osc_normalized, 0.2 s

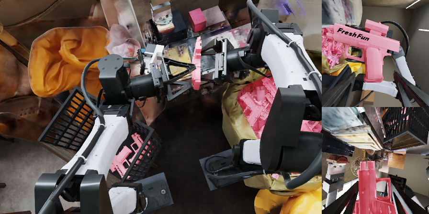R 279 -130 114, 40 80 -44, -92 37 -14, 64. L 232 -84 166, -8 -99 -7, 3 -8 100, 82. Camera -10 0 694, 34 1 -94, -30 -94 -12

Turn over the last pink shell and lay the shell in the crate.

[0.000, 0.000, 0.000, 0.000, 0.000, 0.000, -0.05, -0.015, -0.038, 0.001, -0.001, -0.004, -0.001, -0.79]
